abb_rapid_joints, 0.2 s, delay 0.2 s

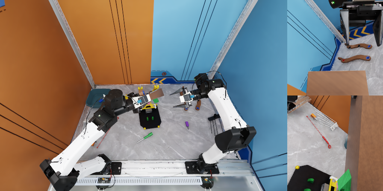R joints 6 93 103 -85 -67 -112, 285 -114 336, -1 92 -38, 78 25 57, 69. L joints -36 63 70 -17 22 41, 257 36 397, 52 -84 -17, -73 -32 -60, 33. Camera -129 51 876, 64 1 -76, 0 -100 -1
T_ROB_R: MoveAbsJ [6.4,93.2,103.2,-84.7,-66.7,-112.4], vmax, fine, tool0;
T_ROB_R: g_MoveTo 68.7;
T_ROB_L: MoveAbsJ [-36.4,62.9,70.4,-17.5,21.6,41.0], vmax, fine, tool0;
T_ROB_L: g_MoveTo 33.0;

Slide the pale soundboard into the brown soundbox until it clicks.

T_ROB_R: MoveAbsJ [6.0,92.3,105.2,-86.0,-69.1,-113.4], vmax, fine, tool0;
T_ROB_R: g_MoveTo 69.1;
T_ROB_L: MoveAbsJ [-40.3,64.5,72.9,-23.5,23.4,41.3], vmax, fine, tool0;
T_ROB_L: g_MoveTo 0.0;
